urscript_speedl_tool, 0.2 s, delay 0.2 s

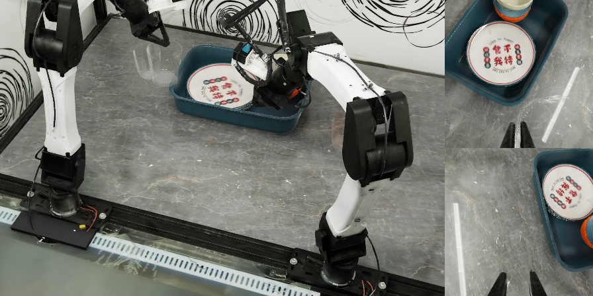R 84 865 1038, -44 81 39, 49 -14 86, 21. L -137 862 1247, 57 82 4, 20 -9 -98, 6. Camera 1089, 0 70 71, 100 0 0

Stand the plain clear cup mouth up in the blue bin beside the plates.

speedl(in_tool([0.032, -0.010, 0.016, 0.02, 0.00, -0.03]), a=5) # right
rq_move(193) # right
speedl(in_tool([0.060, 0.065, 0.053, -0.17, -0.02, 0.26]), a=5) # left
rq_move(251) # left
